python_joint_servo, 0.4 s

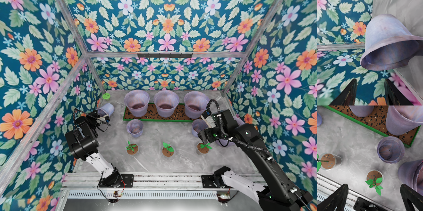R joints 25 58 73 -74 0 0, 206 -209 247, 44 20 -87, 42 -91 1, 90. L joints 38 108 44 45 33 98, 426 521 104, 96 6 -27, -27 -4 -96, 47. Camera -107 58 890, 62 0 -79, 0 -100 0
right.servo_j([0.442, 1.004, 1.270, -1.300, -0.002, 0.004])
right.gripper.move(0.090)
left.servo_j([0.659, 1.883, 0.773, 0.786, 0.570, 1.712])
left.gripper.move(0.047)

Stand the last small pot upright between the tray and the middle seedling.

right.gripper.move(0.091)
left.servo_j([0.646, 1.888, 0.774, 0.813, 0.563, 1.697])
